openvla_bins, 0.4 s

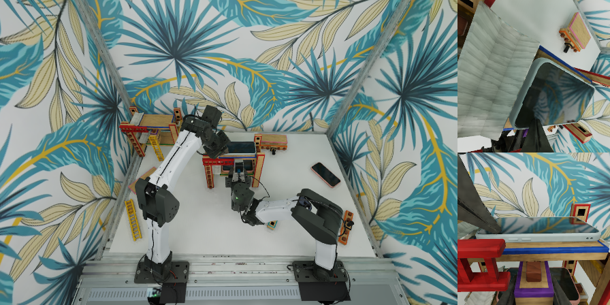R 37 57 847, 0 -78 63, 100 -1 0, 31. L -11 -7 828, 44 31 84, 73 -67 -14, 0. Camera 896, 2 -62 -78

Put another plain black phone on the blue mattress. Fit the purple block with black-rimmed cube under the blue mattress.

128 128 127 128 128 128 0 128 128 128 128 127 128 0
